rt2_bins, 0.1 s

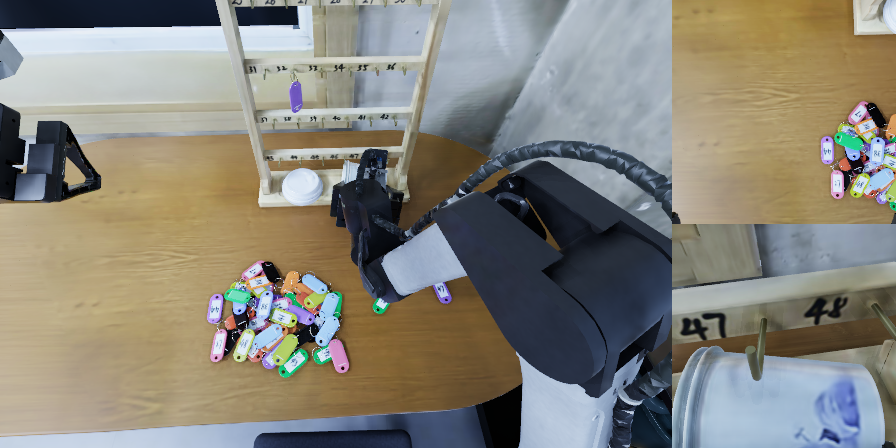R 471 -65 56, 94 -5 -34, -8 -99 -8, 81. L 269 273 310, 46 0 -89, 0 -100 0, 93. Camera 55 3 548, 56 -2 -83, -2 -100 1

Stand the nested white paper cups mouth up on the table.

0 116 127 131 127 130 127 41 128 128 128 128 128 128 0
